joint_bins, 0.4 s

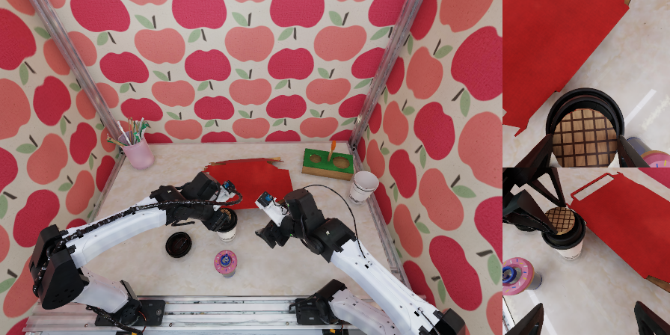R joints 34 51 44 -37 -14 -13, 209 -120 189, 45 58 -68, 79 -61 0, 84. L joints -46 86 69 -43 2 0, 254 29 153, 33 -37 -87, -74 -67 1, 57. Camera -139 -82 861, 65 1 -76, -1 -100 -2

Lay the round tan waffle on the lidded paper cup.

128 128 128 128 128 128 230 128 130 122 126 128 129 143
